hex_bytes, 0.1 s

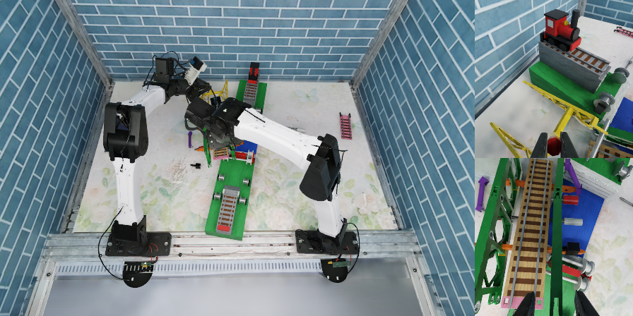R -16 693 465, 5 88 47, 96 -17 20, 36. L -99 740 738, 80 40 45, 50 -4 -86, 13. Camera 890, 2 87 49, 100 -2 0

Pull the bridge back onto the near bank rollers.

80A8018037F67F67F79AD800800800800800800FFF
